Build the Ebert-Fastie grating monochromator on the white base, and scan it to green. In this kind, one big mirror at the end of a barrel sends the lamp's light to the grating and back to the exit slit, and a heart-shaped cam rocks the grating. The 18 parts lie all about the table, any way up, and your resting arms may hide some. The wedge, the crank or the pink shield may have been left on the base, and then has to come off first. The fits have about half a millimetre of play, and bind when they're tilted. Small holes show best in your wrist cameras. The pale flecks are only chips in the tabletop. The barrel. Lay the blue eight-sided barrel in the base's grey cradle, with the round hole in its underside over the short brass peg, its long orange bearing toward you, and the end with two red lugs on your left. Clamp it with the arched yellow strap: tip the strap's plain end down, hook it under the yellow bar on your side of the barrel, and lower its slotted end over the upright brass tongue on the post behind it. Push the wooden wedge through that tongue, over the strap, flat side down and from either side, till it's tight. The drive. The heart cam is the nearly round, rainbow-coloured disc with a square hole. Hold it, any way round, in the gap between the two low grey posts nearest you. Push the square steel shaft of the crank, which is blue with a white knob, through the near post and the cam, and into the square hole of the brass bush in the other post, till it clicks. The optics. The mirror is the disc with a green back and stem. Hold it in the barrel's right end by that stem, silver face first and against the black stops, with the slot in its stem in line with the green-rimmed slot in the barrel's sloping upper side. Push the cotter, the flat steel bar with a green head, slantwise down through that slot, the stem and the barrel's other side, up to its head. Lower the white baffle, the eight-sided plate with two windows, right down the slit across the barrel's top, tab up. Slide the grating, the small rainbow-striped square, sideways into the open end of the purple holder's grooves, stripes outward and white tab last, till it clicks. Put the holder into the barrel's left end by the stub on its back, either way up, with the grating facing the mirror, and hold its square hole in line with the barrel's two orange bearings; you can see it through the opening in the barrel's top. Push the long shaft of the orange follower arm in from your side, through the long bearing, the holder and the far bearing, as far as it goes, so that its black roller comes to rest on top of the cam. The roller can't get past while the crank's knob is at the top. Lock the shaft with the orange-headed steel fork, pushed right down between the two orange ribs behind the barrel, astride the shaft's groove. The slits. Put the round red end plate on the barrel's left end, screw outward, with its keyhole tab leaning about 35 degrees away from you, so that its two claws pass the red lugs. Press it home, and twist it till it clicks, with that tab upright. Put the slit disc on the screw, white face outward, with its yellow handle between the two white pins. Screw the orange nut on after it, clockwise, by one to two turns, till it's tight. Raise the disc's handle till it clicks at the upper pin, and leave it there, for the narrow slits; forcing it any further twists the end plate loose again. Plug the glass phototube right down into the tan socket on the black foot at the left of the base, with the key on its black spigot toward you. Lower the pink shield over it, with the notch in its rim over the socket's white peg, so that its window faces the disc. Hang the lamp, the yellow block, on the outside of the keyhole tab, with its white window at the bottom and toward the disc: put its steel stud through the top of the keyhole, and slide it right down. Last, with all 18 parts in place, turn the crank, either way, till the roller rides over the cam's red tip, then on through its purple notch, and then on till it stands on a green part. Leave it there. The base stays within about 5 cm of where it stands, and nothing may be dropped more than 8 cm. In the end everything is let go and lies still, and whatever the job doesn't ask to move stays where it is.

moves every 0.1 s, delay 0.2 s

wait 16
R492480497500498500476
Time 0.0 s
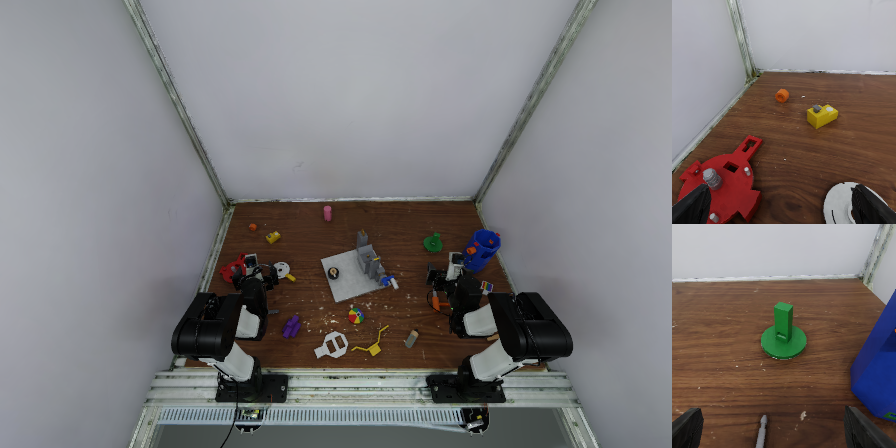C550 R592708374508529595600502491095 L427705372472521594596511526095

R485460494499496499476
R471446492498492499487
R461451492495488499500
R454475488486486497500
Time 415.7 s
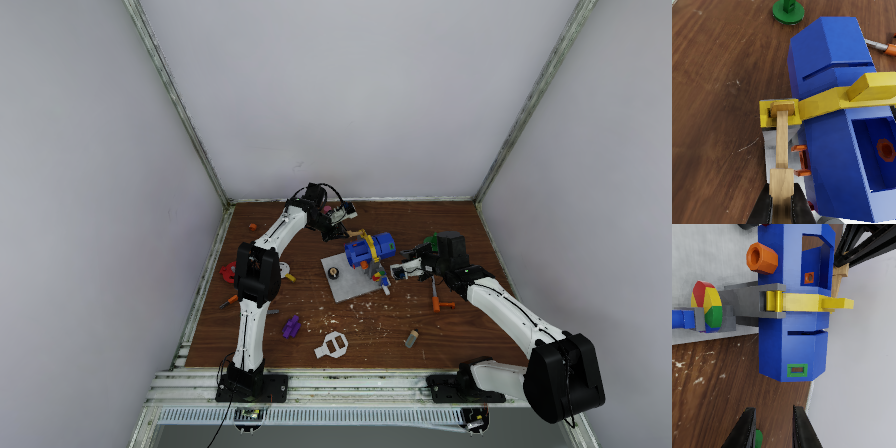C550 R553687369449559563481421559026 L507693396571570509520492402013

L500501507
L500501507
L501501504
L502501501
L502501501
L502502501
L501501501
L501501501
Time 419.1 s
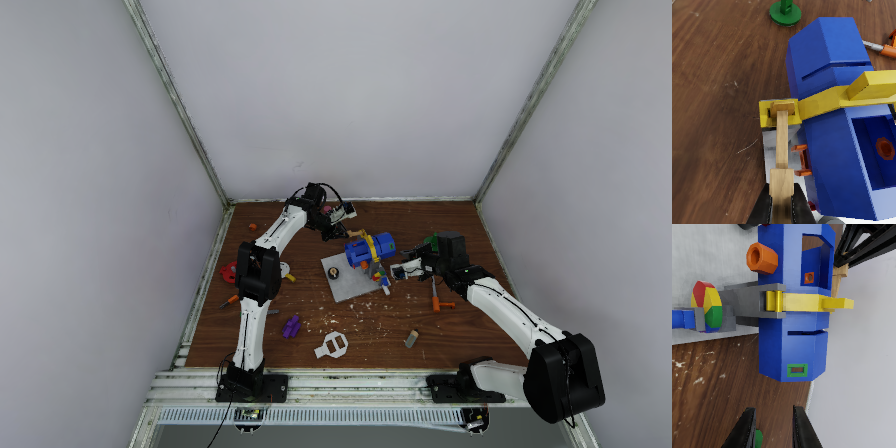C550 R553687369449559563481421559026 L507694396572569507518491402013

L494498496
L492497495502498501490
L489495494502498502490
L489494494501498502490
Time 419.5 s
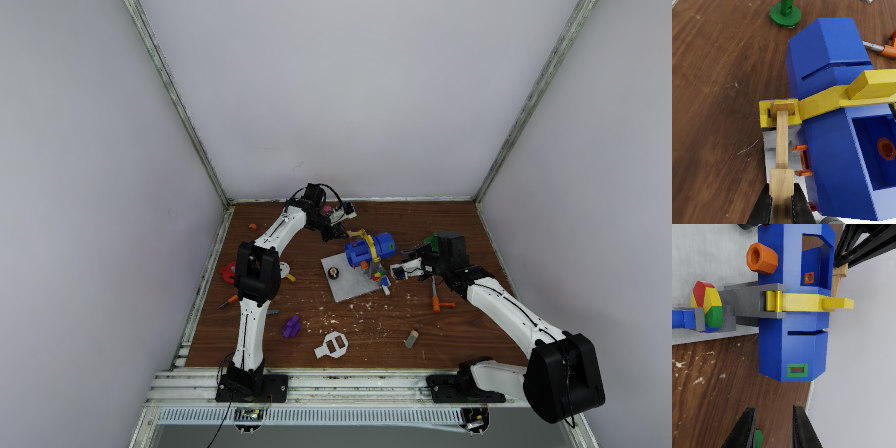C550 R553687369449559563481421559026 L507694396573568508518492402013

L490494493500498503490
L491495492499498503490
L493496493499498503490
L496497493499498503490
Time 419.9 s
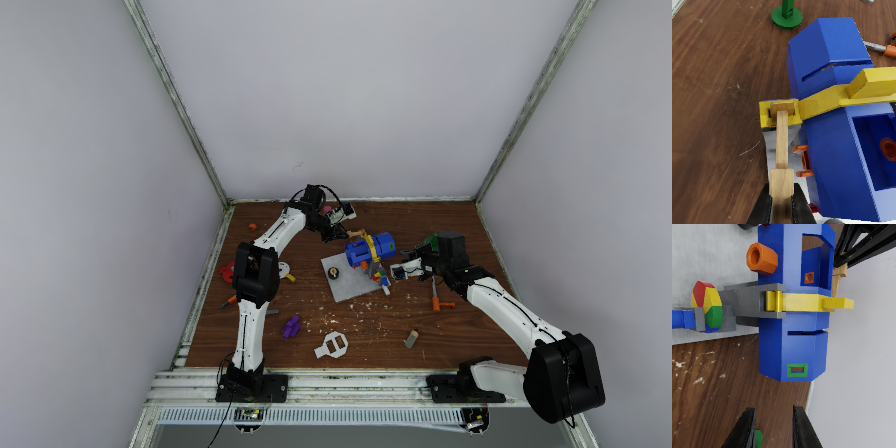C550 R553687369449559563481421559026 L507694396574567510518494402013

L496497494499498503490
L495498495499497503490
L494497495499497503490
L494497495499497503490
L494497495499498503490
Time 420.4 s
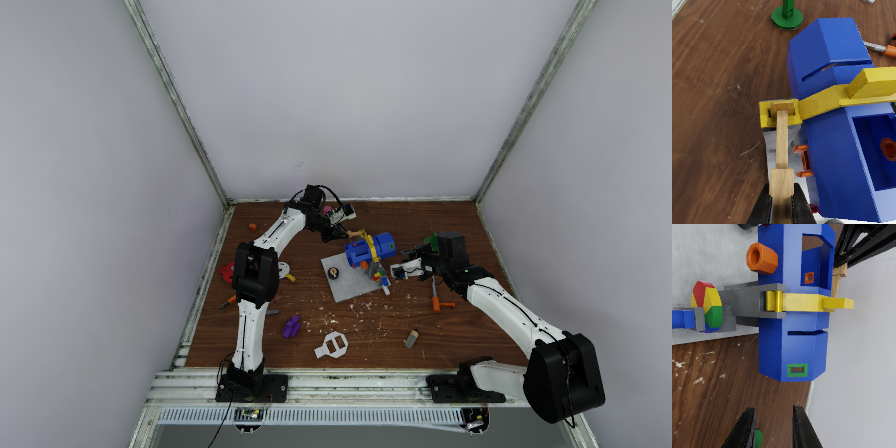C550 R553687369449559563481421559026 L507694396574567510519494402013

L494497495499498503490
L494497495499498503490
L494497495499498503490
L494497495499498503490
L494497495499498504490
L494497495499498503490
L494498496499498503490
L494498496499499503490
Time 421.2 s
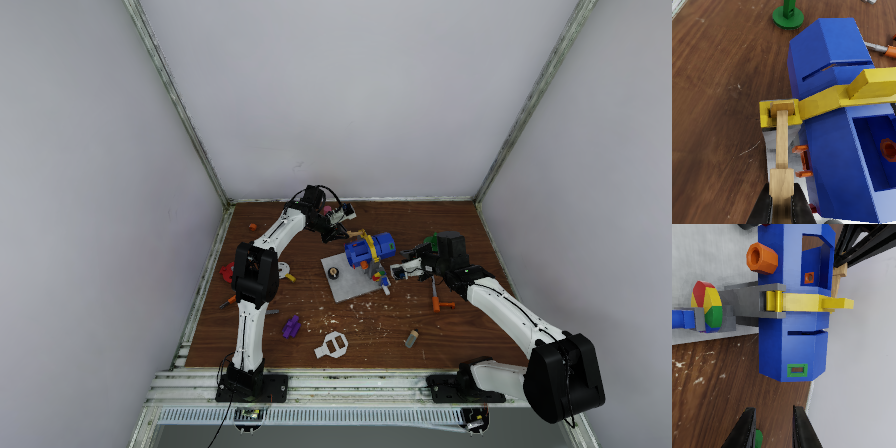C550 R553687369449559563481421559026 L507694396573567510519494402013

L494498496
L495498496
L495498496
L495498496
L495498496
L495498496
L495498496
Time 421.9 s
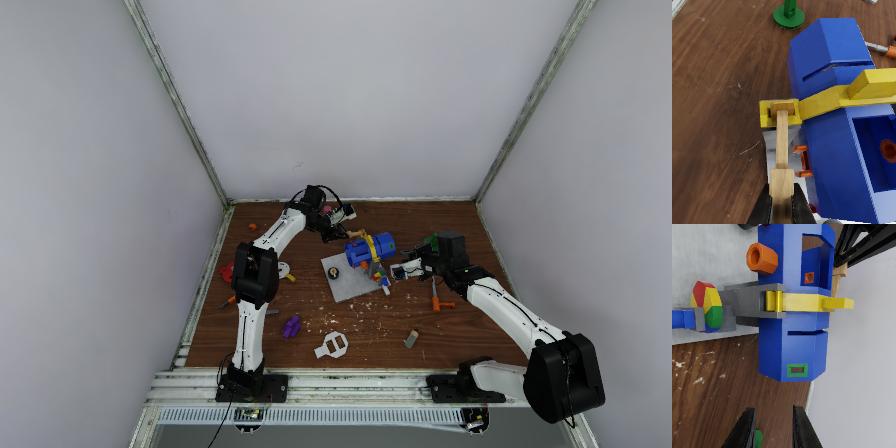C550 R553687369449559563481421559026 L507694396573567511520494402013

L495498496
L495498496
L495498496
L496498496
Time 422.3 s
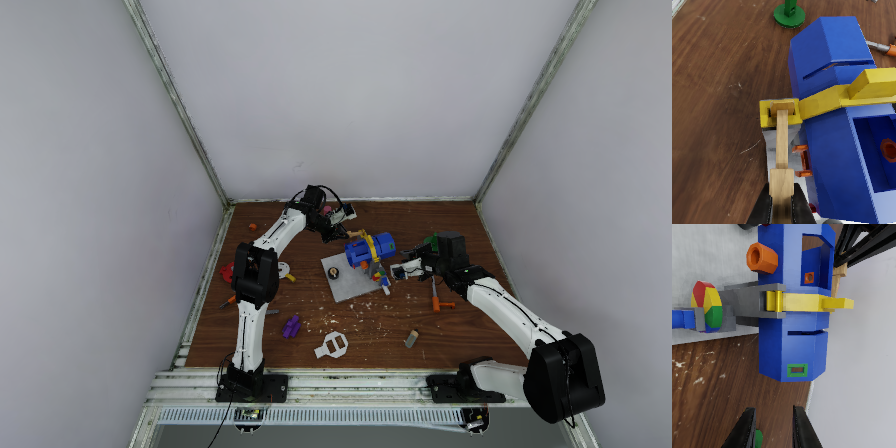C550 R553687369449559562481421559026 L507694396573568511520494402013

L497499497
L499499497
L500499498
L501499498
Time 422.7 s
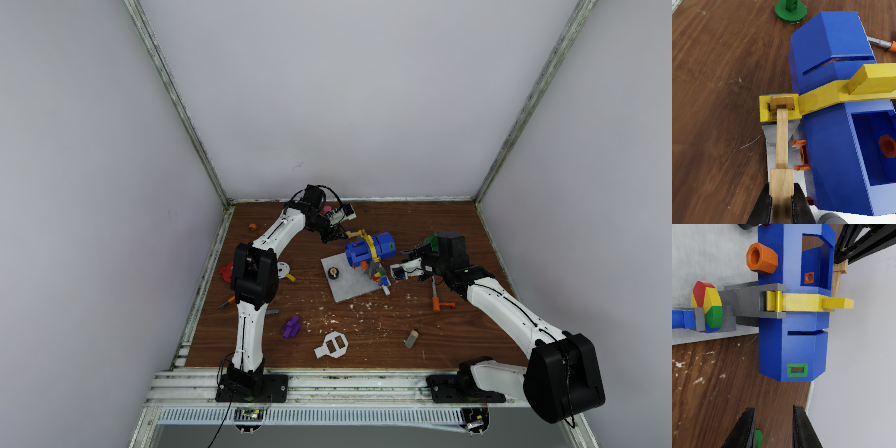C550 R553687369449559563481421559026 L506694395571570511521494402013

L501499498
L501499498
L500499498
L500499498
L500499498
L501499498
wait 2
L503500500
L505500501
L505500502
L506501504
L507501507
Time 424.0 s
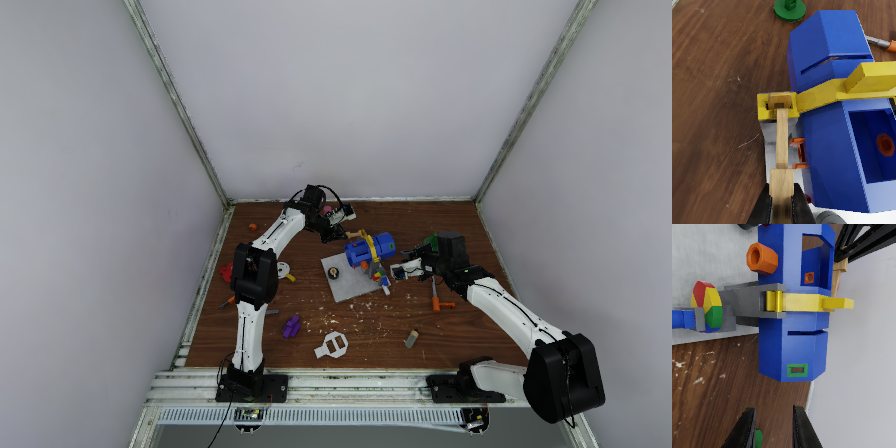C550 R553687369449559562481421559026 L506694395571570511521494402013

L507501509
L507504508
L506509506
L506513505
